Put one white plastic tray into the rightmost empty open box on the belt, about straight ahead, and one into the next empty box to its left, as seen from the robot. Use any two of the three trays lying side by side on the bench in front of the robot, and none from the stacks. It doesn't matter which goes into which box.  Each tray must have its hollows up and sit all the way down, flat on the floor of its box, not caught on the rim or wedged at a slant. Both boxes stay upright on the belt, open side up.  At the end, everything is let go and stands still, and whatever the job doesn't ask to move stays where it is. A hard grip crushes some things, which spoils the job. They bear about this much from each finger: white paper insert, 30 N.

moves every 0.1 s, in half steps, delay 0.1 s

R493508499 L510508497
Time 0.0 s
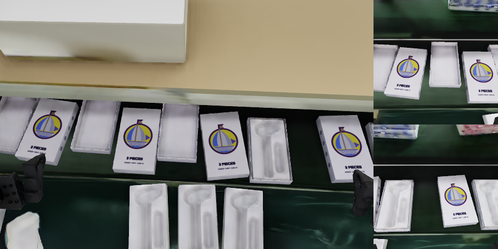C561 R584635302508553584600500491095 L423636311503556583600500496095

R485516496 L522516494498498501500
R470532492498500501460 L540532487497496499460
R462538490497504499460 L550540480498492501460
R466536490497506499460 L536536483498484501460
R475538490498514501466 L523536487500472500465
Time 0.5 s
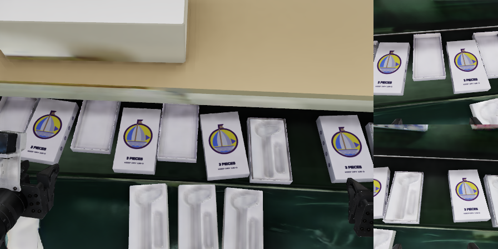C561 R576641300501556583600500499051 L435643307513559580599500484051

R485540492498524501475 L510534493502460499474
R480544492500524500492 L513538494504454498492
R489542492503532501500 L498538496505444497500
R505540493505546502500 L495542503506438499500
R511544495505550502500 L499544503506444499500
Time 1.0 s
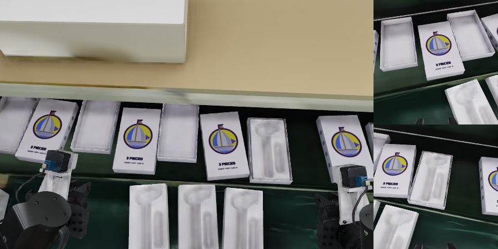C561 R562652297491562578599500511022 L451653302516565575598501479021

R508546498504548500500 L510542497508454498500
R504548498504544500500 L520540495508462494500
R496546495507538501500 L528542493506468495500
R484544494507530505500 L536542492506474495500
R480546496507526505500 L541544489505478496500
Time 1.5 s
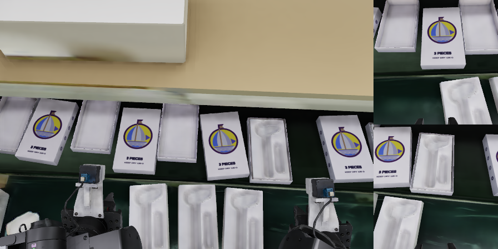C561 R555664294501566575600499500022 L460664300501567574600503496021

R476544496507522505500 L548542488504482494500
R471546496507518505500 L550544489504484494500
R465548497505514506500 L553546490504486494500
R464548499506512508500 L552548488502490495500
R470554501506510508500 L544558490502492495500
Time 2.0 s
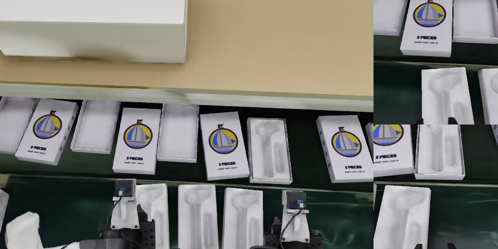C561 R547676292507568573600498492022 L472675296495568573600504503021

R475556503506508508500 L534562493500492496500
R480552505508506507500 L524562495500494496500
R485534505507504505500 L516542497
R489526505507502505500 L507536501
R495522507507502505500 L501532502
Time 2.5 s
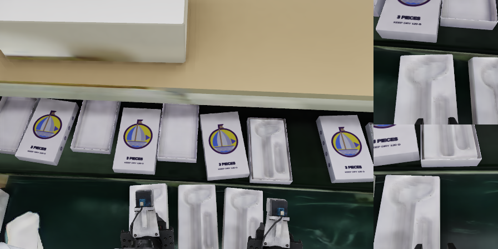C561 R543687291509569572599499489022 L479687295495569572600501506021

R501526506505500502500 L493534503
R503522507 L493528503503498505500
R505518506 L491522504503498505500
R505514506505500497500 L491518504503498505500
R507514505505500496500 L487520504503498505500
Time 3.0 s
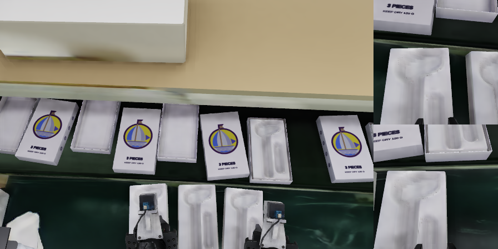C561 R542692292506569573599502489022 L481692295496569572600499506021

R507514505505500496500 L487520504503498507500
R510514506504500494500 L487520504502498508500
R510510506504500494500 L487512504502498508500
R512504506504500494500 L484506503503498507500
R511500504504500494500 L482502504503498507500
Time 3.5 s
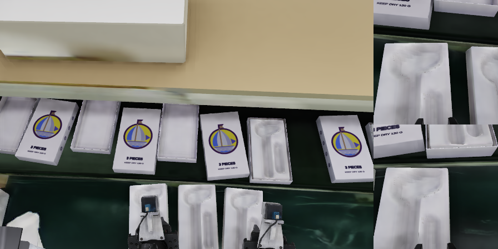C561 R541694292506568573599503489022 L482696295497569572600498506021

R512500503504502494500 L480502505503498510500
R512500503504502494500 L480500505503500510500
R512500503504502494500 L482500504503500510500
R512498503504500494500 L482500504503498510500
R511498504505500496500 L484498503503498507500
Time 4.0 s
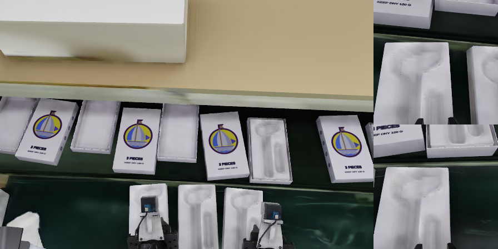C561 R541695292506568573599502489022 L481696295496569572600499506021

R509496505505500496500 L488498503503500505500
R506494504 L493496503
R504494503 L497496504
R501496502 L499494503
L501496502
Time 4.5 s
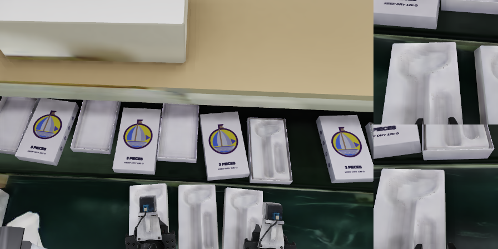C561 R542695292508567574599500489022 L479697295493569572600502507021

L501496502
hold
hold
hold
hold
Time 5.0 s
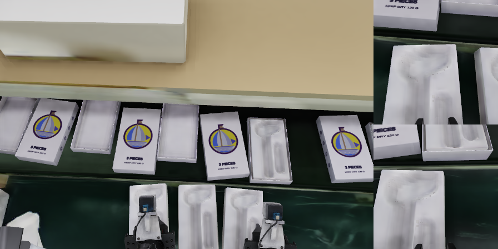C561 R542695292508567574599500489022 L479696295494568573600502507021

hold
hold
L499512503
L495524504
L494532505
L500530504
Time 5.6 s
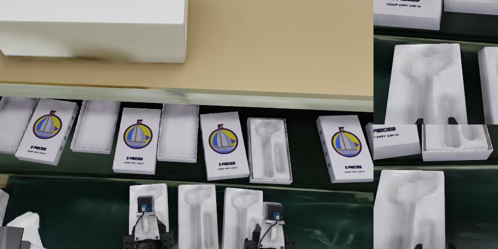C561 R542695292508567574599500489022 L478698296493568573600503507021

L504526505501498497500
L506524504
L504524503
L502524504
L500524504
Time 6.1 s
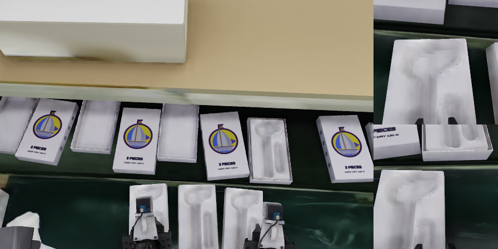C561 R542695292508567574599500489022 L477702296493568573600502508021

L502520504
L503514501
L506510499
L504508500
L503508501
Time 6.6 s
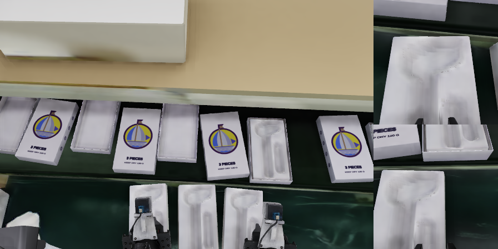C561 R542694292508567574599500489022 L476704297493568573600501508021

L502508499
L502506499
L500506500
hold
hold
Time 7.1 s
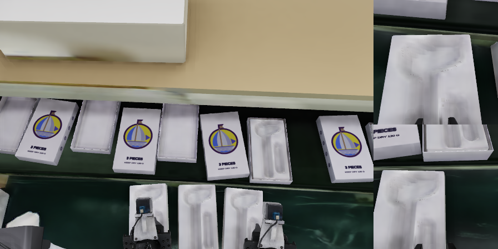C561 R542694292508567574599501489022 L476705297493568573600502508021

hold
hold
hold
L501512502
L500524504
L500526509
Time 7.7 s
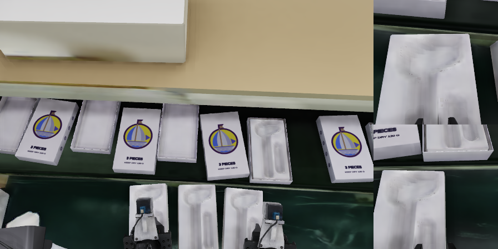C561 R542694292508567574599501489022 L476706297493568573600502508021

L503522510
L508510507
L509504505
L507500501498500496487
L503500501499500498487
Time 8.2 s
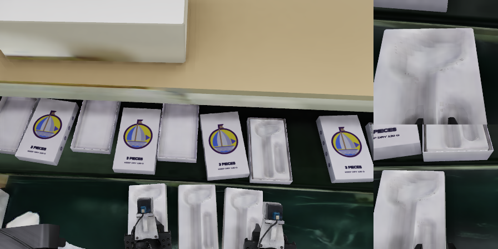C561 R542694292508567574599501489022 L476709298493568573600502508018

L503500501499500498493
hold
hold
hold
L500486500
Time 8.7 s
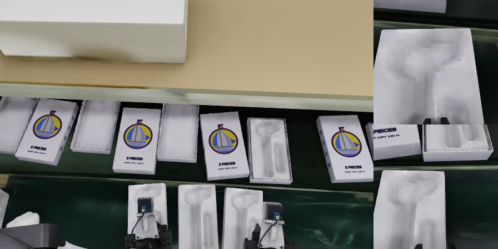C561 R542694292508567574599501489022 L476709298493568573600502508010

L500472500
L491452500
L487436500
R490516503 L473440500
R483530506500502500500 L464454499
R481534507 L461472501498500505500
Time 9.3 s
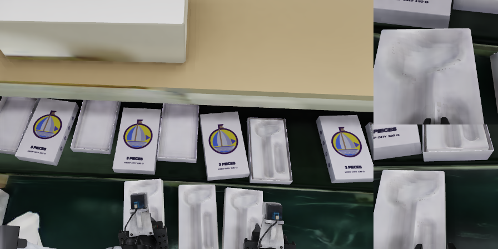C561 R542695293508567574599501489022 L474701299495568573600498508010

R483536506 L467486500497500508500
R487532506 L474496497497502508500
R493532503 L483498497496502506500
R499532503 L488498497
R501530502 L490498498
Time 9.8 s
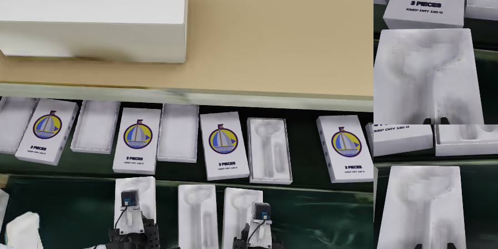C561 R537700294508567574599501488022 L470698299494568573600501508010

R501528502499502498500 L491498495
R504528503 L491500495
R505526502 L492498497
R509520500 L494500496
R511516499 L496500495
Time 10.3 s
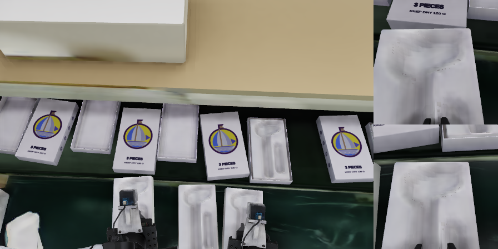C561 R535703295507567574599503488022 L469698299494568573600501508010

R514514498499500494500 L496500495
R516514497498500492500 L496500495
R516514497498500492500 L497500495
R516514497499500494500 L498502496
R514512498
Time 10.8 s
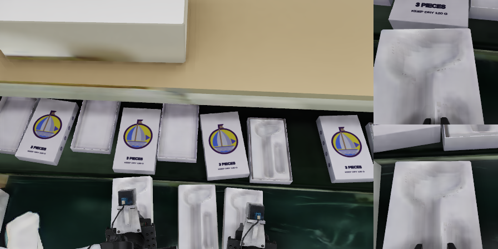C561 R535703295508567574599502488022 L468698299493568573600501508010

R511508499
R504502500
hold
hold
R502512504
R501524506
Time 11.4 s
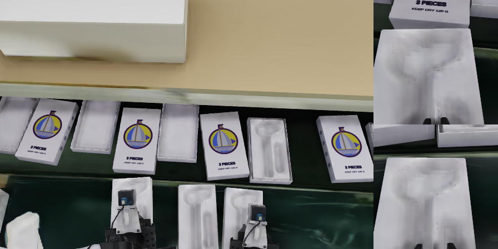C561 R536705294509567574599501488022 L468698299493569572600502508010

R502526508
R498520510
R493510508
R494506505
R496504502500498500486
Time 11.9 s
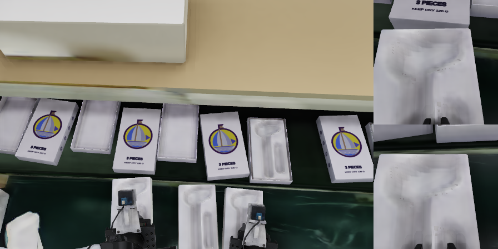C561 R537708296509566574599501487022 L468698299493569572600502508010

R500502500499500498486
R500500500499500498494
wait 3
R498488501
R498476501
R497446499
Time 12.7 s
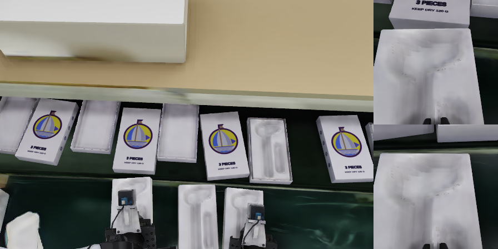C561 R537709296509566574599500487010 L468698299493569572600502508010

R496420500
R496434500
R504462498
R513492496497500493500
R507496497
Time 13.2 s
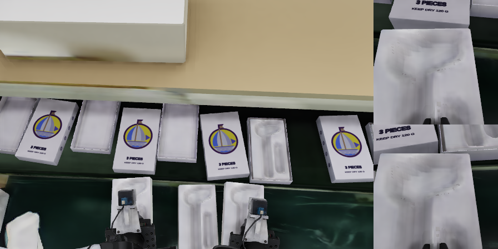C561 R536699296508566574599502487010 L468698299493569572600502508010

R501494497
R497494499
R496494500
R494492501
R494494501
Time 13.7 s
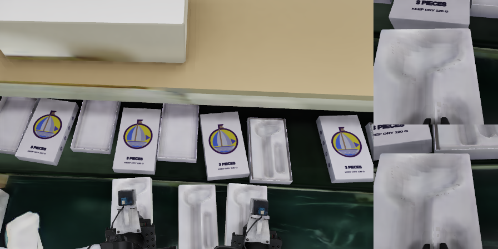C561 R537699296510567574599499487010 L468698299493569572600502508010

R496496500
hold
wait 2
R495488504 L498490505
R491478509 L495480509
R482448522500500504500 L488452521497502504500
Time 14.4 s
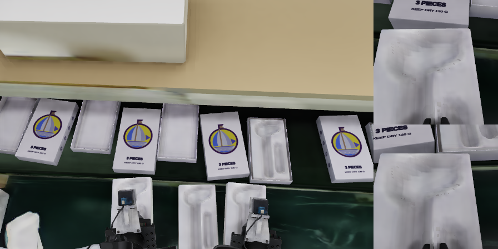C561 R536697296509567574599501487010 L468697299494569572600501508010

R475426532497500504500 L481428534497504508500
R463414549496498506500 L473410551493508512500
R453416558493496503500 L469408561490514516500
R449446560492494502500 L462436565486520522500
R444474560491492500500 L467460565484526523500
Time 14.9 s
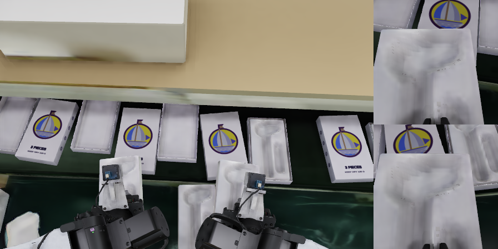C561 R529681306506568573598509484010 L462683309491570571599500512010

R444494558490490503500 L477476562484528523500
R435496562492490506500 L486478569485530516500
R426490569495492513500 L496474575491530509500
R421490571496492515500 L495474582493530508500
R442496550497492512500 L512478561497528504500
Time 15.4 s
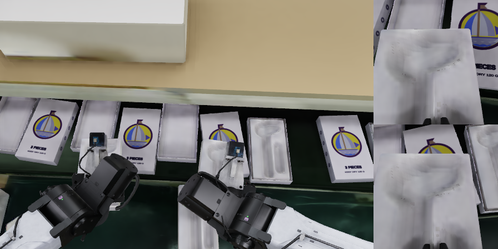C561 R519678318504572569598509485010 L450681321483576563598516507010

R442496550497492512500 L510474568499526503500
R438496556498494514500 L505470575501524502500
R427494570496496515500 L489468592499520503500
R444496554498496514500 L500468573502518499500
R443496552498494514500 L502468574504520500500
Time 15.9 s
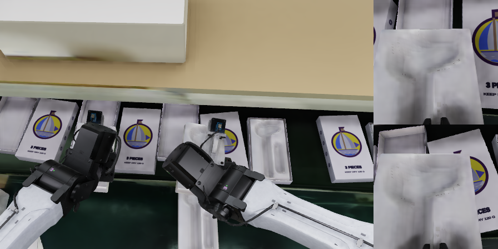C561 R509677329499574567598514485010 L444680331483580558598522499010

R442496554498494514500 L498470579503520501500
R428494572496496515500 L485468594502518504500
R445498553499496512500 L494470576505514502500
R448510549499496512500 L495480573507516501500
R455520544498496510500 L493490570507516501500
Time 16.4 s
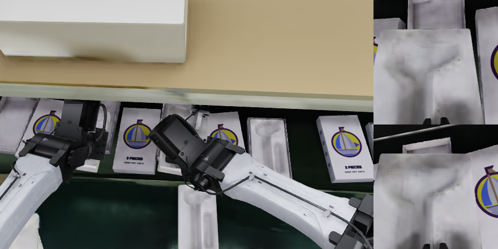C561 R500675339494576565597521486010 L439679342482582555596526492010

R449522556498496510500 L486494578505512502500
R456520548498496510500 L492488571509512500500
R467524533500496509500 L503490561512512497500
R475526523502496508500 L506494550513510494500
R481530520503496507500 L507500543513508494500
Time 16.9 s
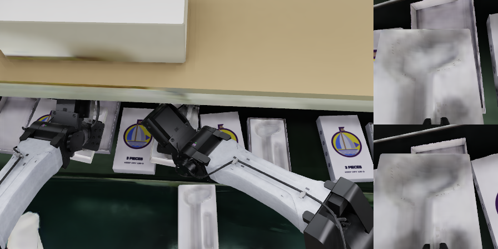C561 R495679346491577563596523486010 L435682349482583553595529487010

R483532519503498505500 L507502539511506495500
R487538515 L507506534511504495500
R490542511 L506510531508504494500
R492542511 L504514527506504495500
R494542510 L502514528506504495500
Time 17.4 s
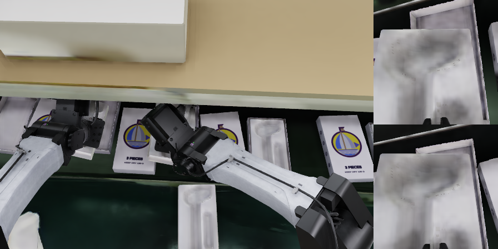C561 R493681348489576564596525487010 L435684352483582555595529487010

R494538510 L506510526506504495500
R495532507 L507504523506504495500
R495528507 L508500521506504495500
R495526507 L508498521506504495500
R496526506 L507498519506504495500
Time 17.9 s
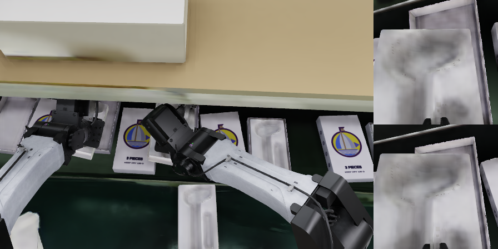C561 R493683348489576564596525487010 L434686353483582555595529487010

R495526504 L507498519506504495500
R497522504 L506498517505502496500
R496512502 L505500511
L503498507
L502496504
